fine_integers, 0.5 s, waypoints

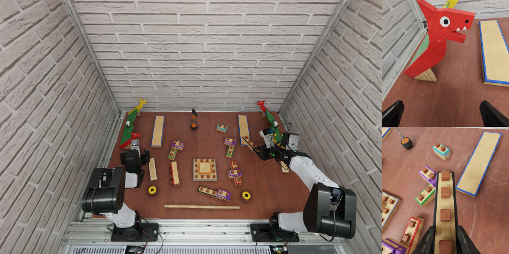R 360 -283 137, 62 41 -67, 38 -90 -20, 31. L 376 367 76, 86 28 -43, 21 -96 -20, 93. Camera -118 65 903, 63 0 -78, 0 -100 0
36039,-28313,13695,-25706,-3997,-10525,3088,37638,36683,7598,-24387,-1129,-14845,9271

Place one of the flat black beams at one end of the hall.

30526,-28938,4352,-24779,-6732,-13295,0,37652,36687,7627,-24380,-1131,-14853,9270
